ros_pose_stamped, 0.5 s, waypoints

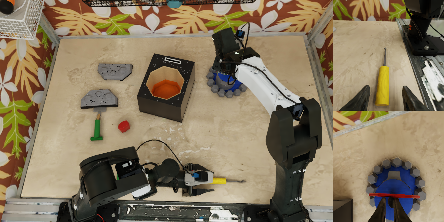R 518 -177 117, 54 -17 -82, -34 -94 -3, 13. L 110 -100 30, -2 -95 -32, -100 2 0, 52. Camera 3 0 866, 40 6 -91, 3 -100 -5
right_pose: {position: {x: 0.5177, y: -0.1772, z: 0.1165}, orientation: {x: 0.940, y: -0.166, z: 0.296, w: 0.037}}
right_gripper: {position: 0.0134}
left_pose: {position: {x: 0.1100, y: -0.1002, z: 0.0297}, orientation: {x: 0.570, y: -0.578, z: 0.408, w: 0.417}}
left_gripper: {position: 0.0521}

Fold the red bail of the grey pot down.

right_pose: {position: {x: 0.5635, y: -0.1994, z: 0.0849}, orientation: {x: 0.939, y: -0.172, z: 0.293, w: 0.050}}
right_gripper: {position: 0.0121}
left_pose: {position: {x: 0.1364, y: -0.0711, z: 0.0668}, orientation: {x: 0.626, y: -0.558, z: 0.396, w: 0.374}}
left_gripper: {position: 0.0523}
